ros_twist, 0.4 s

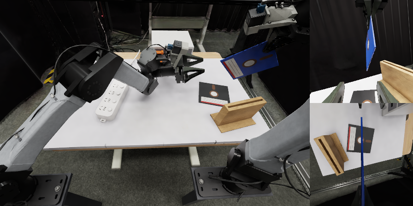R 281 -386 261, 26 8 -96, 96 -11 25, 3. L 350 -243 155, -18 -95 25, -97 13 -19, 51. Camera -70 -50 465, 63 -5 -78, -5 -100 2

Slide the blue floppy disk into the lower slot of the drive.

right_twist: {linear: {x: 0.052, y: 0.017, z: -0.058}, angular: {x: 0.14, y: 0.14, z: 0.08}}
right_gripper: {position: 0.000}
left_twist: {linear: {x: -0.004, y: -0.020, z: 0.010}, angular: {x: -0.01, y: -0.01, z: 0.00}}
left_gripper: {position: 0.050}
